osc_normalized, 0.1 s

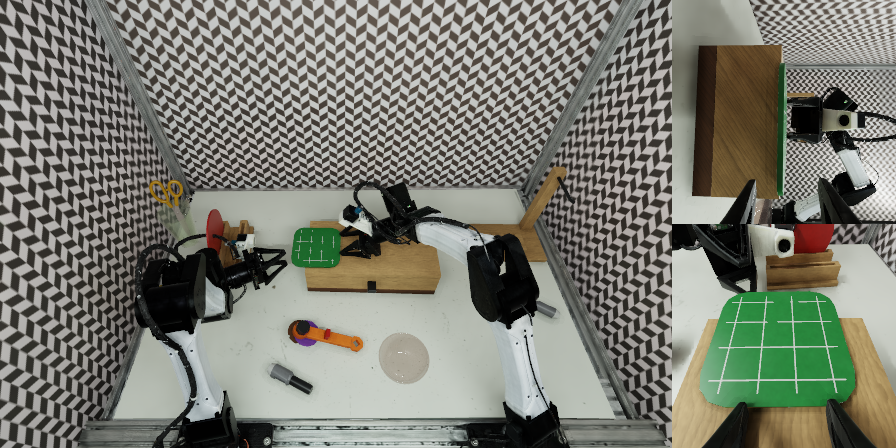R 442 47 111, 3 87 -50, 100 -2 2, 55. L 396 211 107, 44 -90 -5, 1 -5 100, 45. Camera -119 57 879, 63 1 -77, 0 -100 -2

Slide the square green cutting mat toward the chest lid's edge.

[-0.007, -0.008, 0.051, -0.004, 0.006, -0.106, -0.17, 0.012, -0.045, -0.007, 0.006, 0.004, -0.018, 0.04]
